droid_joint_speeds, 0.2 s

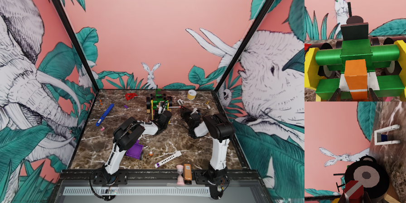R joints 15 119 37 77 -1 91, 469 -182 90, 96 26 -9, -9 0 -100, 18. L joints -48 122 70 28 -49 -13, 445 -1 108, 96 6 -27, 4 -100 -9, 33. Camera -118 71 880, 63 -2 -77, 0 -100 2

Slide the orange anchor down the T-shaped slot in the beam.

[0.00, 0.00, 0.00, 0.00, 0.01, 0.00, 1.00, -0.10, -0.11, -0.13, 0.02, -0.06, -0.03, 0.65]
